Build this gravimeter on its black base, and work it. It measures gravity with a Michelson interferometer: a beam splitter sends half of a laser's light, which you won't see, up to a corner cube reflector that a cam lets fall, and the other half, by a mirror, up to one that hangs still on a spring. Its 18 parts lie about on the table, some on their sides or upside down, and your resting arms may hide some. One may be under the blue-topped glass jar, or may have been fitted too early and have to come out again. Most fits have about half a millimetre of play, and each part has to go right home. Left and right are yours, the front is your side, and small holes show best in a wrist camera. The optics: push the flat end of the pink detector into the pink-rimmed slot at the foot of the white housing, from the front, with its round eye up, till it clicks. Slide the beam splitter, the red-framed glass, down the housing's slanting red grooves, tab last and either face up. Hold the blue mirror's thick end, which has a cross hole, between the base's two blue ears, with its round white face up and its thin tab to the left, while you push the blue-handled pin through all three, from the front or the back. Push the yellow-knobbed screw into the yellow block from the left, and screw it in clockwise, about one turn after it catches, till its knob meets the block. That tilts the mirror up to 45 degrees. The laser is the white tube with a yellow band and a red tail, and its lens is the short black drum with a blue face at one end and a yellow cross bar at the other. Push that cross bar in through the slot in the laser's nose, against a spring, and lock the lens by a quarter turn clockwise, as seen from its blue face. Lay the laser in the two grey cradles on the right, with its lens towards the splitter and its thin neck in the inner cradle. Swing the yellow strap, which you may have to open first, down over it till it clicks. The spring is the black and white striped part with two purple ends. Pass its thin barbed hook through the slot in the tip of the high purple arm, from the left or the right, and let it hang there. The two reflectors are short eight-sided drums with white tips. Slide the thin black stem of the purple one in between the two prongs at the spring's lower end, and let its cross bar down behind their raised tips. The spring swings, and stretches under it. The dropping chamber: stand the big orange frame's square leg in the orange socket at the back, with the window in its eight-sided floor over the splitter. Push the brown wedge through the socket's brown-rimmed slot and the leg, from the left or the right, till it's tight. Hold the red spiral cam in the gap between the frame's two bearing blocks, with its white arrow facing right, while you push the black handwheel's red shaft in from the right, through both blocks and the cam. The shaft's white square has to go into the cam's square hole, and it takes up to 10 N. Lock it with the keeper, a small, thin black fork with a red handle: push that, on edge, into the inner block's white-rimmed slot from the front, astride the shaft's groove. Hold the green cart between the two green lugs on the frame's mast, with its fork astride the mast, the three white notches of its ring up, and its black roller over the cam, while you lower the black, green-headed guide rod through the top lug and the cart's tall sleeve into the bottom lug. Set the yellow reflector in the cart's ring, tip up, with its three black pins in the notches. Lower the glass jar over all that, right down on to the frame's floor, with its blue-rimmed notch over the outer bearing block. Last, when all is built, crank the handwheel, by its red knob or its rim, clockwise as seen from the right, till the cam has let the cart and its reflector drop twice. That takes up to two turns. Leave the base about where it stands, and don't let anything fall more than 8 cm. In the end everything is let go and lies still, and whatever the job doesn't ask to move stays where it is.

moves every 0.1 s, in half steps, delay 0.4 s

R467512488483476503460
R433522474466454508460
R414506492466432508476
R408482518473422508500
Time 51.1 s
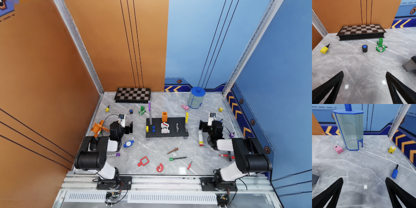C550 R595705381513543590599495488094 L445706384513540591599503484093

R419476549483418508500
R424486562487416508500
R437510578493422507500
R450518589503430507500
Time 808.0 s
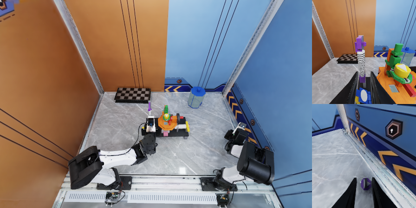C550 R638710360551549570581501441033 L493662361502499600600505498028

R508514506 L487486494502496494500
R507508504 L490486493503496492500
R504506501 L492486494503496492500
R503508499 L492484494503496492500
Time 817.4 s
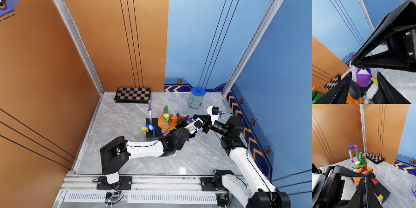C550 R553649354418502557557509582005 L552660356555511583569550448056

hold
hold
hold
hold
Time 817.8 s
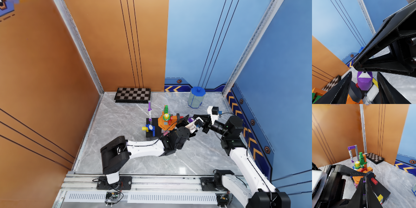C550 R553649354418502557557509582005 L553659357555510583569550448056

L500500500498500499460
L500500500498500499460
L500500500498500499463
L499500502501498498474
L497500501501498498474
L499498502501498498474
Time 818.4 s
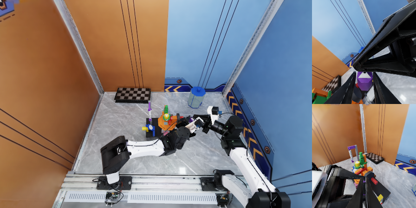C550 R553649354418502557557509582005 L553659357555511583569550447032

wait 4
R500500500497500501514
R500500500497500501509
R500500500500500500506
L498494499
L498492499
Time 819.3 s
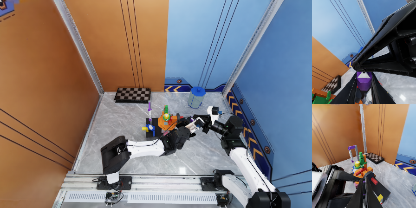C550 R553649354418502557557509582006 L553659357555511583569550447027

L498494499
L499494497
L498496499
L498496499
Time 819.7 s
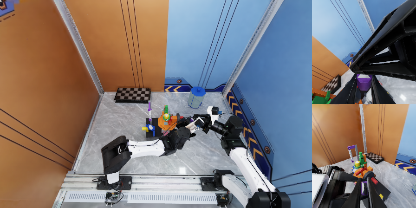C550 R553650354418502557557510581013 L553660357555511583569550448027

R519498489 L499496497
R539498478500502500500 L499496497
R552500465 L498496499
R550508454 L498496499
R527518463493492500500 L501484477496510495490
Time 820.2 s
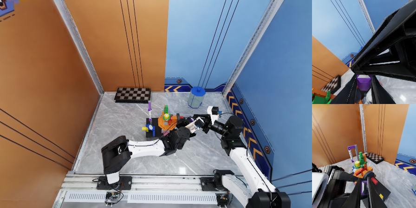C550 R553650354418502557557509582013 L553660357555510583569550448027

R507528476490490501500 L504472455495518489490
R495532487487490501500 L497450423492530480490
R493530493489492502500 L489436398489538473490
R496528495490494501500 L482430372487546472490
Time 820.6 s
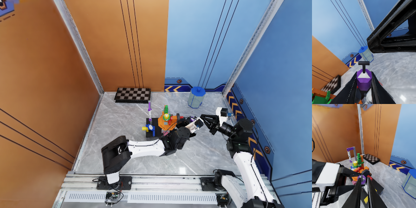C550 R562645351421500562561505579013 L553660357555510583569550448027

R497526498492496502500 L477432362486550471490
R498522499493498500500 L472448356483554474490
R498514499 L469464353483554479490
R500506500 L464482353481556482490
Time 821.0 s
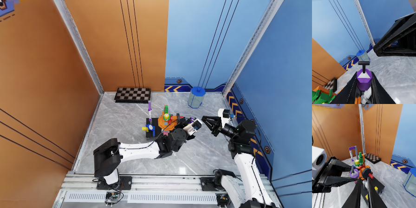C550 R562646349419501559559507580013 L551651348564506577568542440027

L461494351480556487490
L458512351478556490490
L457522353477554492490
L456544364475548495490
